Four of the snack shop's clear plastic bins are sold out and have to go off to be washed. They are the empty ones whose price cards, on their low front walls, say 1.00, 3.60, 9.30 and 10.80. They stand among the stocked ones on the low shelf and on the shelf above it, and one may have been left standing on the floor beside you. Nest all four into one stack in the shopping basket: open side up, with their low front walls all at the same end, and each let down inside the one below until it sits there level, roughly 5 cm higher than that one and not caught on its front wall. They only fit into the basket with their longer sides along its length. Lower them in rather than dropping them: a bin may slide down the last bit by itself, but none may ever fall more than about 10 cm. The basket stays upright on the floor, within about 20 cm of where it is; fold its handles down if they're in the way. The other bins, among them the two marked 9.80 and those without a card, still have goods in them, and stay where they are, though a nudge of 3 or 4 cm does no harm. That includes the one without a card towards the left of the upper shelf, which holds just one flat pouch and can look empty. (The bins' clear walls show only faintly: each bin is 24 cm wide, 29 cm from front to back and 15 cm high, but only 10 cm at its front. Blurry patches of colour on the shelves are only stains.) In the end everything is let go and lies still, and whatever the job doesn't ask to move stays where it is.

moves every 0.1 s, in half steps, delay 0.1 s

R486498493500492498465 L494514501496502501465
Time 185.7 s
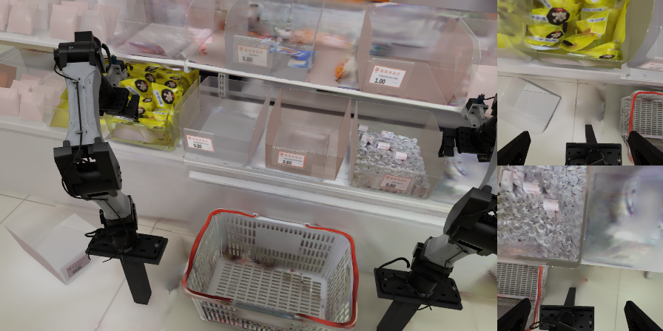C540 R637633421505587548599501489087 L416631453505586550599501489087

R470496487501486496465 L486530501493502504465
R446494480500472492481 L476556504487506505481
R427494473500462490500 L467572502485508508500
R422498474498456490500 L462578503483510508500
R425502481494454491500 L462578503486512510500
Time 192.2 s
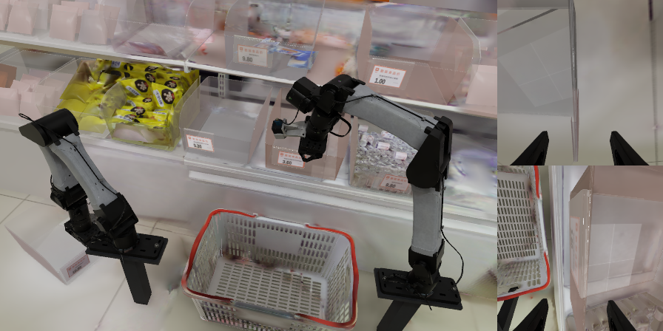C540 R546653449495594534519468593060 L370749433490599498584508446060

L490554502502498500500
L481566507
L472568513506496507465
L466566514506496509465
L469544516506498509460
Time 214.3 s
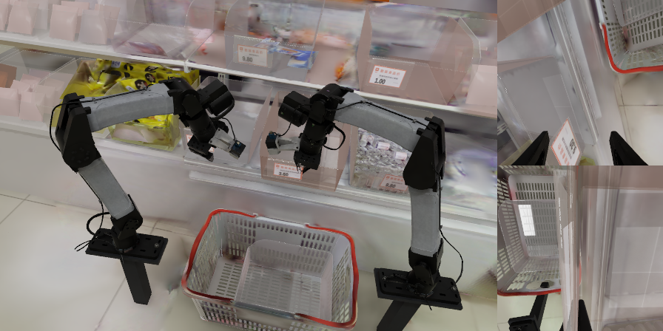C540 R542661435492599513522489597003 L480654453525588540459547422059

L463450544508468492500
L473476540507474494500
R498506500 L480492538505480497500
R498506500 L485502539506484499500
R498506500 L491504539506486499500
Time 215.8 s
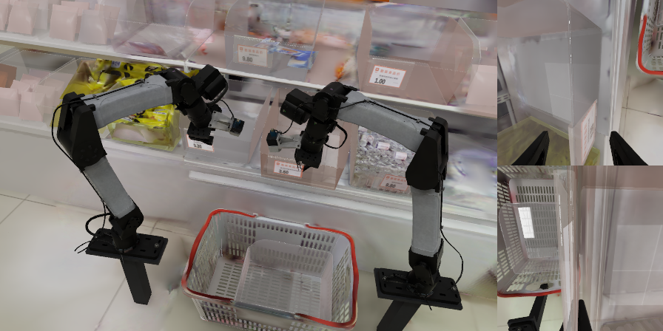C540 R541660435491599514522488597003 L478651465523585548479552417059

R500506498 L490506509
R500506498 L491504506
R500506498 L493502506
R500506500 L497500503
R500504500
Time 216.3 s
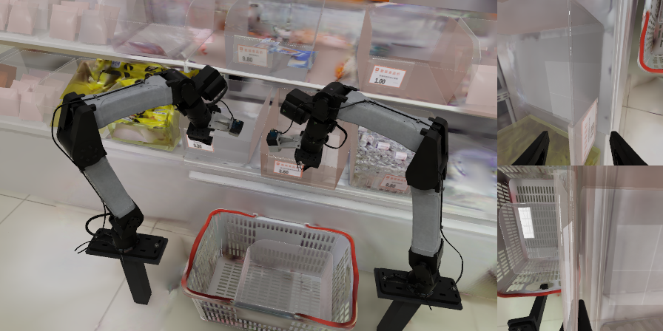C540 R541660435490599514522488597003 L477652466522585549479553418059

R500506498
R500504498
R500504498
R502504500
R493502489
R486500477498502499497
R475496457498504500497
R462490437498506500497
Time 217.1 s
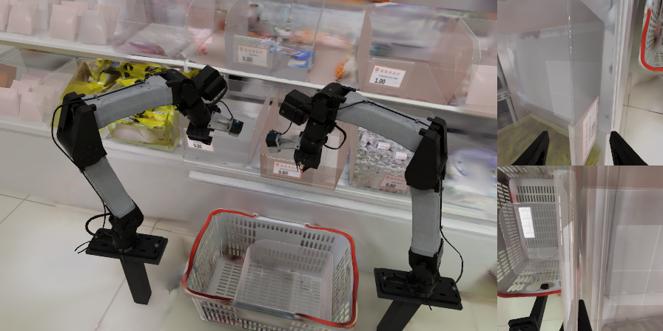C540 R540661434491599513523489597003 L477652466521585549479553418059

R457482424499508502497
R458480422499510502497
R463476425499514502497
R467478426500518502497
R472480427500520500497
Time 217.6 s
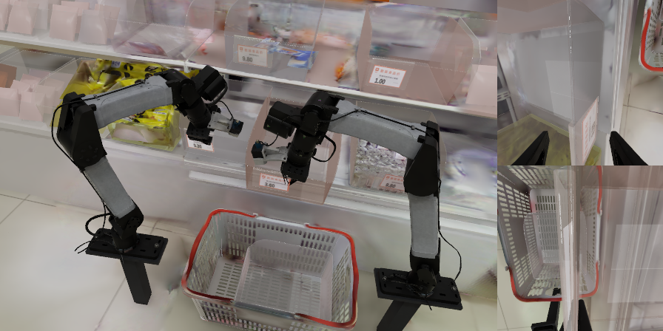C540 R527658416486598512524492597003 L477652466521585549479553418059

R473484424501520498497
R476488428501520498497
R480490429503522497497
R485492432507524496497
R486494435509528496497
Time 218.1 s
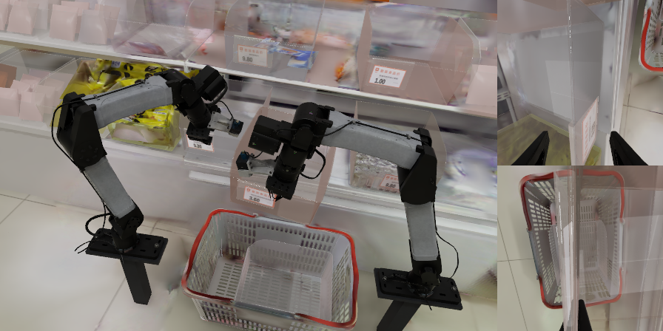C540 R517657399482598510531496595003 L477652466521585549479553418059

R487498437510530498497
R489502439510534498497
R491508440510540498497
R488510443512546499497
R488518450511552501497
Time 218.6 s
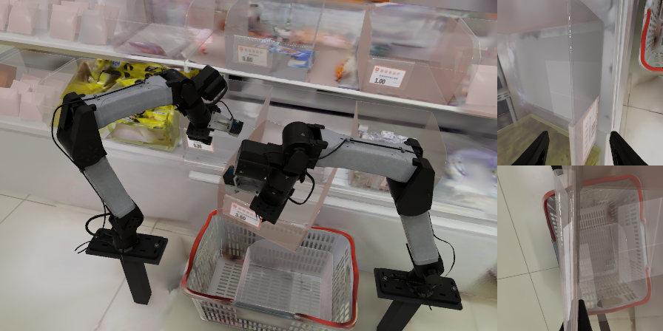C540 R509658384478597513545498589003 L477652466521585549479553418059

R491526455511558501497
R496534474508562500497
R502540491508564498497
R508546515507564494497
R513552530506564492497
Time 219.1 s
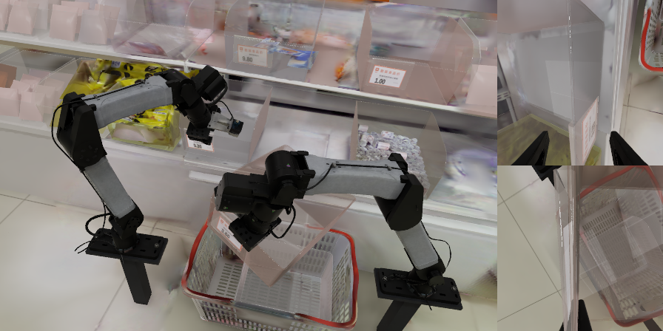C540 R498665374472594519574508567003 L477652466521585549479553418059

R517556545505562488497
R524562554504560484497
R529568567503558481497
R536570578503558477497
R542570580500554475497
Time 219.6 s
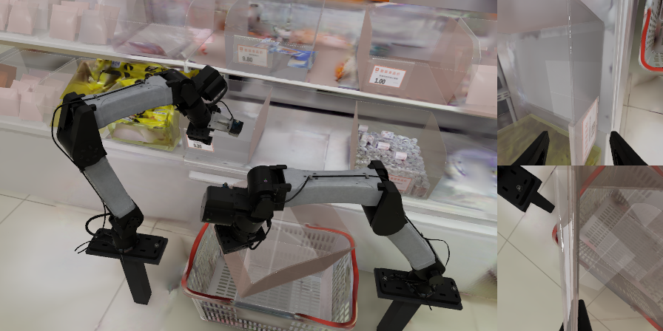C540 R493675381475593525591514538003 L477652466521585549479553418059

R550568578500550473497
R557568572499544471497
R560570568497542470497
R565572562496538466497
R569574561493538465497
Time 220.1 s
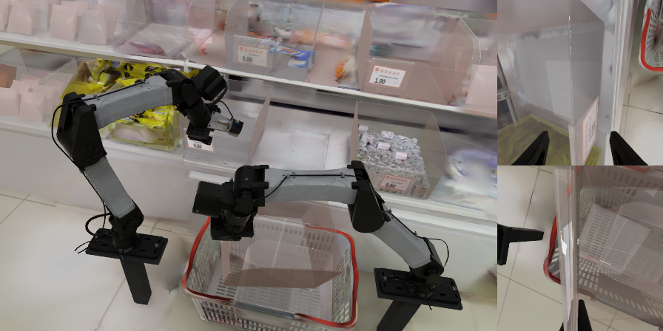C540 R490687397481594530598517509003 L477652466521585549479553418059

R574574556493534463497
R579576553490532461497
R583576545489528457497
R587574534489524455497
R588558515487516456497
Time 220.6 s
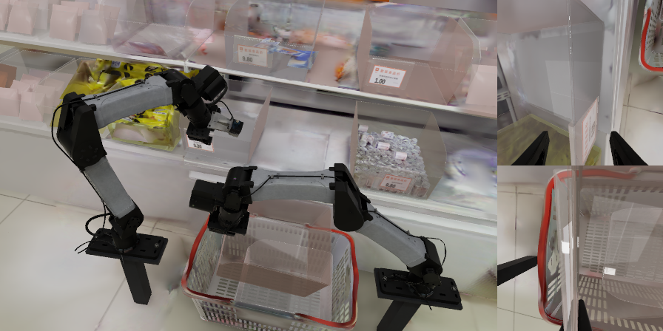C540 R490700412489594532598516487003 L477652466521585549479553418059

R593552500487510454497
R593544492487506456497
R590542488485504456497
R589542486485504456497
R590544482485502454497
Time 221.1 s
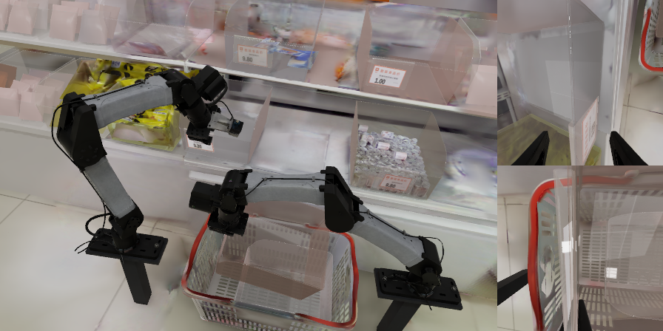C540 R491708416493594532597513481003 L477652466521585549479553418059

R592536481485502454497
R589528478485500456497
R587524477486500460497
R584524475486498460497
R586530473486498460497
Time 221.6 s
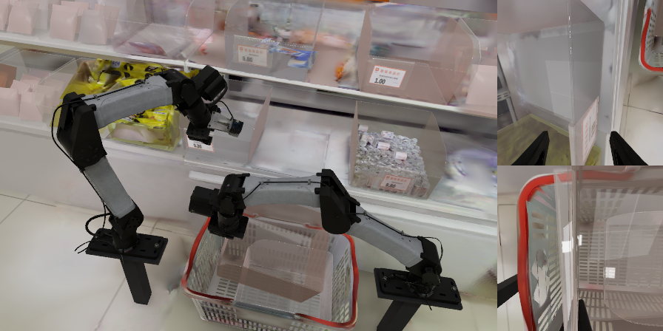C540 R491711417494594532597513480003 L477652466521585549479553418059

R592530471486498458497
R594528471485498456497
R594518471485498456497
R592510471486498458497
R592512471486498458497
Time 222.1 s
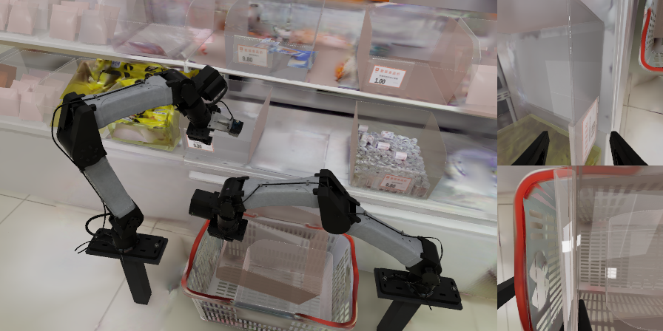C540 R491714417494595532597513480003 L477652466521585549479553418059

R592512471485498456497
R590508472486498458497
R584504473486498460497
R578504475487498464497
R572502476488498466497
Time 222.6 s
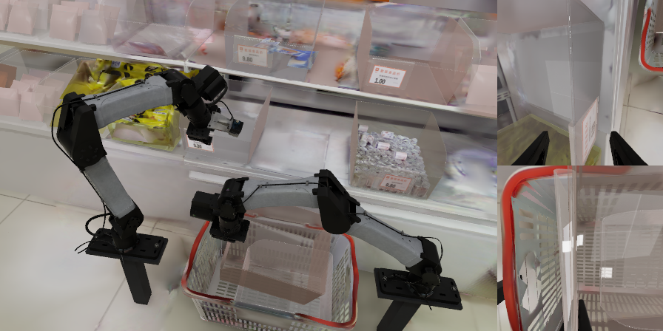C540 R494715416499595531598507480003 L477652466521585549479553418059

R565502480488498470497
R559500481489498474497
R550500486492500477497
R544498487493500479497
R535494491496500484497
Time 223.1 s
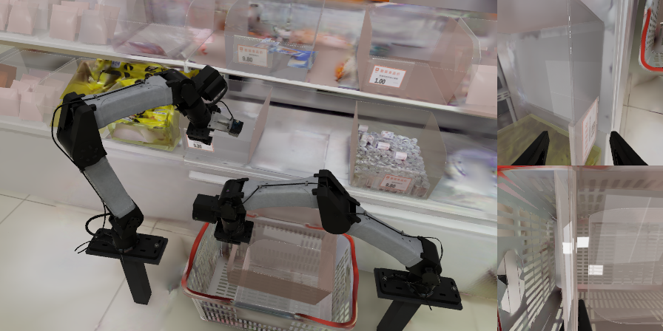C540 R499715414506596527598499481003 L477652466521585549479553418059

R527494493497500488497
R518494498498500492497
R510496500
R506496501
R502496501
